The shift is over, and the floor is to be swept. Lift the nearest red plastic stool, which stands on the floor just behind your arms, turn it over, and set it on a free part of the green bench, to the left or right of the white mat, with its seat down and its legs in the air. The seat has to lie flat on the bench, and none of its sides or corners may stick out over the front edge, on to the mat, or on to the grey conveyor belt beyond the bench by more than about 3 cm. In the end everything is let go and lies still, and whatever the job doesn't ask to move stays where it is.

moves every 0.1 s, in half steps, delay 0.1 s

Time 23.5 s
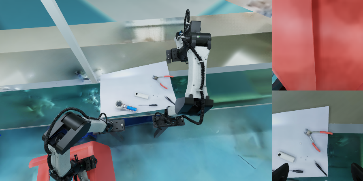C562 R554634374493589545599502512094 L426716242514599508407516466081

L389364511473466556490
L387358507468468560490
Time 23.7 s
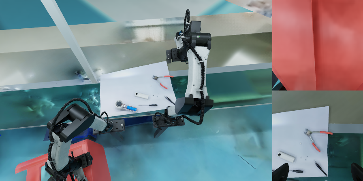C562 R554634374493589545599502512094 L421709245506600505409507458081

L408388497473476552490
L410382501469480554490
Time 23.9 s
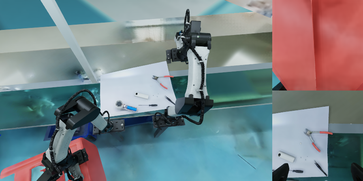C562 R554634374493589545599502512094 L416702247498600500412498452081

L409374507465480556490
L409350523454482561490
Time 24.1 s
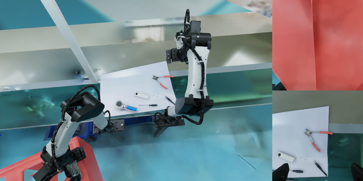C562 R554634374493589545599502512094 L413697249492600497415492447081

L419370507459488556490
L422362505454486559490
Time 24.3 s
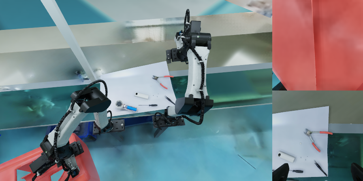C562 R554634374493589545599502512094 L410690254486599490418483446081

L433358510450486559490
L440338527442484565490
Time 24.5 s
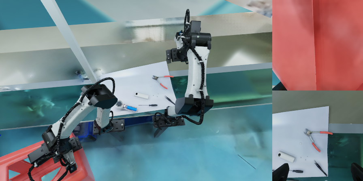C562 R554634374493589545599502512094 L408686257481597486419476446081

L443354509448490561490
L452350503448488569490
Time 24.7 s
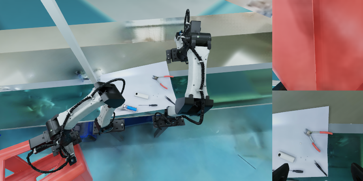C562 R554634374493589545599502512094 L408679264476594478421467448081

L458348502446486573490
L473338510439488579490
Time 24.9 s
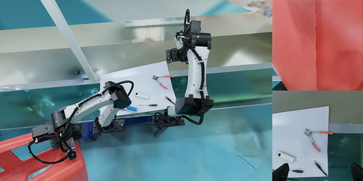C562 R554634374493589545599502512094 L408675268470591472423460450081

L466352494449490575490
L469346488453488583490
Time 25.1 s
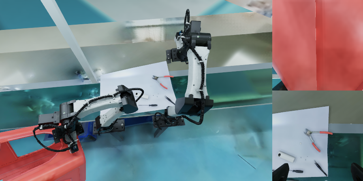C562 R554634374493589545599502512094 L410671273464587466424451458081

L471352484453488587490
L478348493450496593490
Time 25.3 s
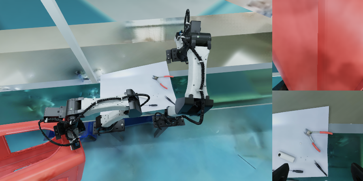C562 R554634374493589545599502512094 L411668275458582462426444461081

L471354484461492590490
L462362468475482583490
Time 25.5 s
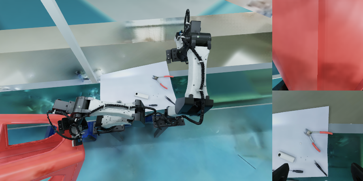C562 R554634374493589545599502512094 L413666278448575460428436473081

L462364470477482585490
L465364482475492591490
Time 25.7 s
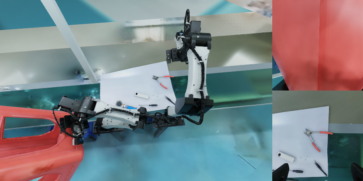C562 R554634374493589545599502512094 L413664278443571459432431477081

L456358501474504601490
L454354497486498599490
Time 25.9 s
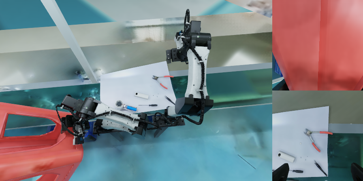C562 R554634374493589545599502512094 L413664279437565458433427487081

L459358482499480590490
L457356483503476592490
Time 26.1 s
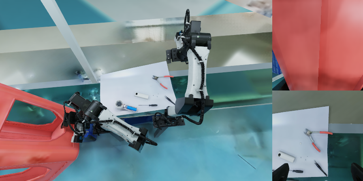C562 R554634374493589545599502512094 L412663283427558464439421497081

L450358505504484594490
L454358505509484591490
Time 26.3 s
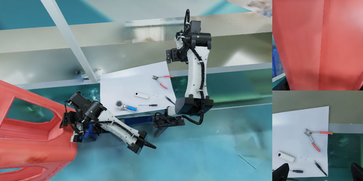C562 R554634374493589545599502512094 L411662283424553463442418502081

L462358500523478586490
L460354506531476586490
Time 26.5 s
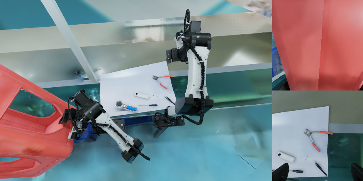C562 R554634374493589545599502512094 L408661287418547469448415509081

L457356508527476586490
L448354531531478586490
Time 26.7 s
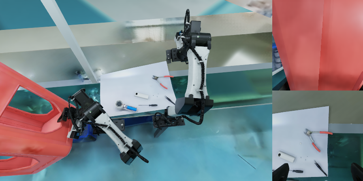C562 R554634374493589545599502512094 L406659289415543469452412508081

L459362524533478578490
L458360530538478572490
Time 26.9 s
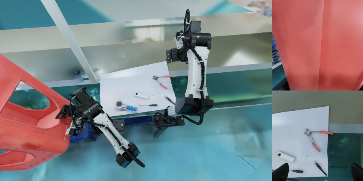C562 R554634374493589545599502512094 L403658293411537473459409509081

L458362532542476571490
L467366516540472568490
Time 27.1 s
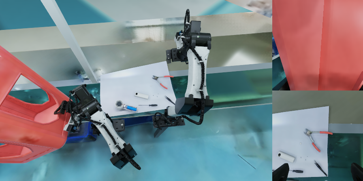C562 R554634374493589545599502512094 L400656298409534476463408509081

L464368526542474567490
L464370536546476563490
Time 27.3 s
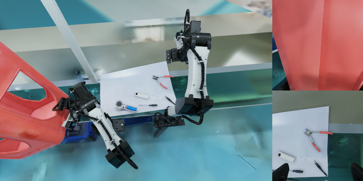C562 R554634374493589545599502512094 L397655302408531477466406508081

L459370548550478563490
L470374528549476559490
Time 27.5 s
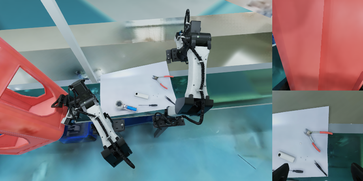C562 R554634374493589545599502512094 L395654307407528478469405508081

L468376530553480557490
L466380532553480555490
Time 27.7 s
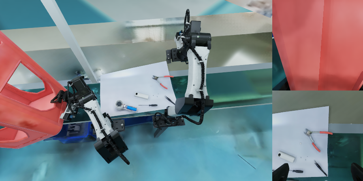C562 R554634374493589545599502512094 L392655312406527479471405508081

L455384547555482553490
L466386532551482549490
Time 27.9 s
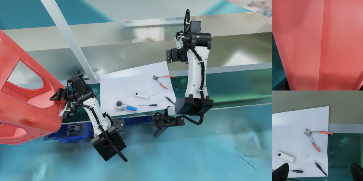C562 R554634374493589545599502512094 L390654315405526480473404505081

L464388534551486547490
L458386540553490547490
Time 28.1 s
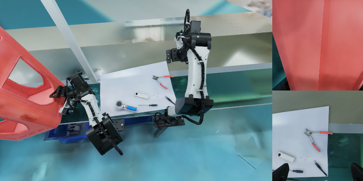C562 R554634374493589545599502512094 L386656321405525481473404505081

L447390555553494547490
L453388545553494547490
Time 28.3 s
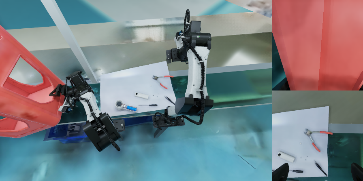C562 R554634374493589545599502512094 L384658324405525482474404503081

L449388547551500547490
L441384549553502547490
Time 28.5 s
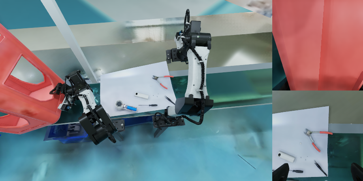C562 R554634374493589545599502512094 L381661329405527485472404504081

L431388552551504547490
L427400552549508547490
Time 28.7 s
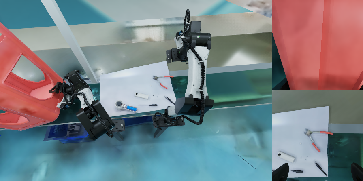C562 R554634374493589545599502512094 L377664332405528488471404504081

L425400556547514549490
L429390556549516551490
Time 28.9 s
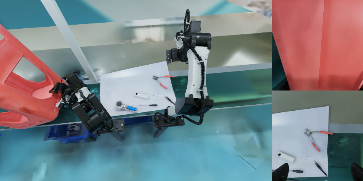C562 R554634374493589545599502512094 L373670334406532490468406506081

L445364545551510555490
L462348536549504555490
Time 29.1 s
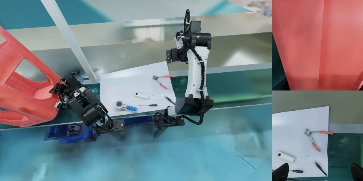C562 R554634374493589545599502512094 L369674336406533494467406505081

L474344531545502555490
L477344525543500555490
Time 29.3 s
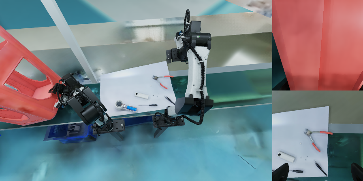C562 R554634374493589545599502512094 L368674338406533496467406504081

L477344523543498555490
L477344523545498555490
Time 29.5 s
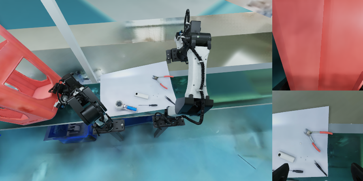C562 R554634374493589545599502512094 L368674338406533497467406505081

L477344523545498553490
L477344523545498553490
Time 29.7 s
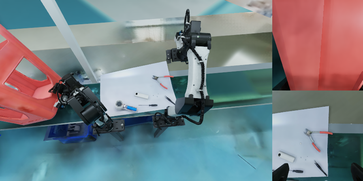C562 R554634374493589545599502512094 L368674338406533497467406505081

L477344521545498553490
L477344521545496553490
L477344523545496553490
L477344523545498553490
L477344521545498553490
L500500500500500500490
hold
L498494502
L498492502
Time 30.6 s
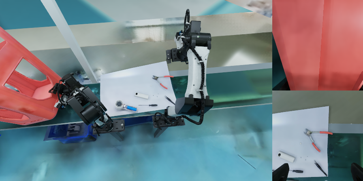C562 R554634374493589545599502512094 L368675338406533497467406502081

L498490502494504504490
L498490504494504504490
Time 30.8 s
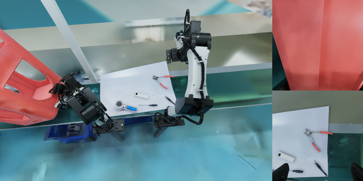C562 R554634374493589545599502512094 L368675338406533496466406501081

L498490504492504504490
L500500504494504508490
L502510504493504514490
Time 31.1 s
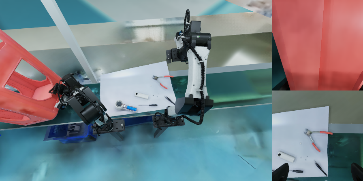C562 R554634374493589545599502512094 L368675338406533496467406500081

L506516504495504518490
L508518504493504520490
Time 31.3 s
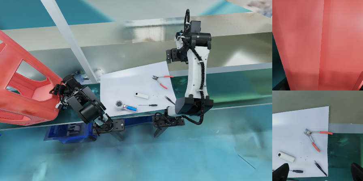C562 R554634374493589545599502512094 L368677337405531496469405498081

L508516504491504521490
L506514506489504521490
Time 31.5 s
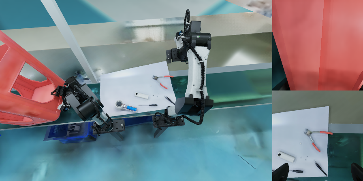C562 R554634374493589545599502512094 L369680337404528496473404495081

L506510506487504521490
L506504506487506519490
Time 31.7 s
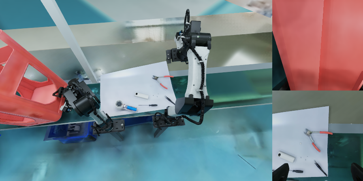C562 R554634374493589545599502512094 L369682337403524496477403494081

L506500506487506517490
L506498506487506517490
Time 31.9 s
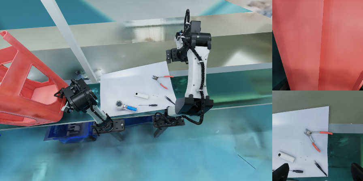C562 R554634374493589545599502512094 L370684337402520496480402494081

L506496508489506517490
L506496508489504517490
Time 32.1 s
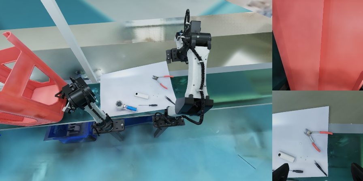C562 R554634374493589545599502512094 L370686337402518496483402494081

L506492506489504515490
L504486506489504511490
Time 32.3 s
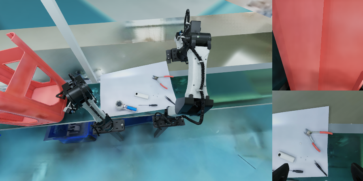C562 R554634374493589545599502512094 L370687337401516495485401494081

L504480506489506509490
L504480506490506507490
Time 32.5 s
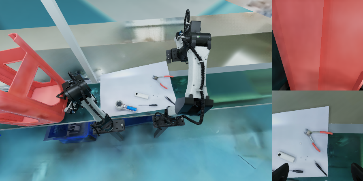C562 R554634374493589545599502512094 L371688337401514495486401495081

L504480506490506507490
L504480508490506507490
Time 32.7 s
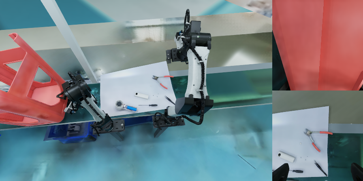C562 R554634374493589545599502512094 L371688337401514495486401495081

L502478508490506507490
L502478508490506507490
L502478508490506507490
L503478510490506507490
L503478510490506507490
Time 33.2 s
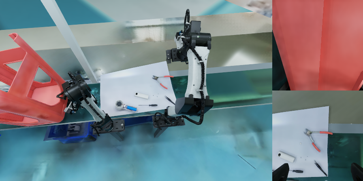C562 R554634374493589545599502512094 L371688337401514495487401495081

L502480508492504508490
L502480506494504508490
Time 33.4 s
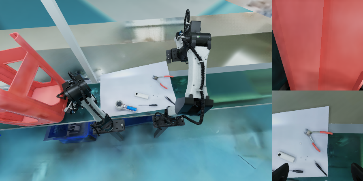C562 R554634374493589545599502512094 L371688337401514496487401496081

L502480506494504508490
L500490506492504504490
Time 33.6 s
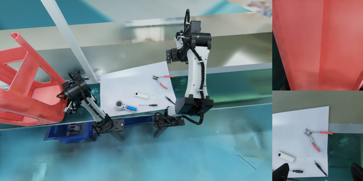C562 R554634374493589545599502512094 L371688337401514496487401496081

L498500506492504502490
L498508508492504500490
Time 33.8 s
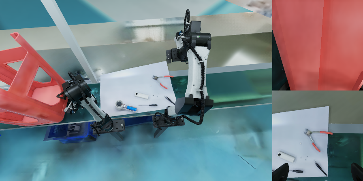C562 R554634374493589545599502512094 L371688337401513496487401496081

L497518510490504497490
L497520510491506487514
